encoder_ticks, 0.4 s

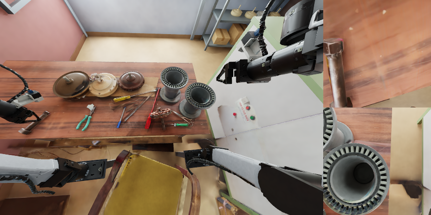R joints -13 78 99 -84 -7 -11, 279 -353 316, 46 1 -89, 0 -100 -2, 93. L joints 42 109 87 -67 -1 70, 264 548 101, 0 2 -100, -48 -88 -2, 54. Camera 53 -57 588, 41 -8 -91, -9 -99 5
1903,2939,3175,1092,1971,1920,93,2524,3284,3033,1282,2040,2848,54

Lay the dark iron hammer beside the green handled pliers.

1903,2939,3175,1092,1971,1920,93,2616,3414,3214,1214,2044,3008,54
